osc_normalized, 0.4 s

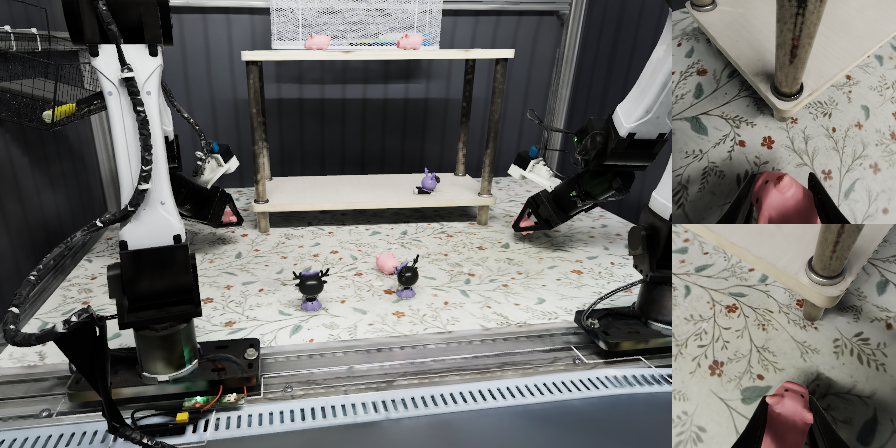R 318 -285 39, 58 42 -70, 57 -82 -2, 29. L 381 268 54, 54 -57 -62, -69 -72 7, 41. Camera -445 175 364, 92 -12 -37, -13 -99 0

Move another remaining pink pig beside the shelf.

[0.007, -0.061, -0.025, 0.010, -0.008, 0.106, 0.50, -0.254, -0.240, -0.044, 0.028, 0.041, 0.186, 0.25]
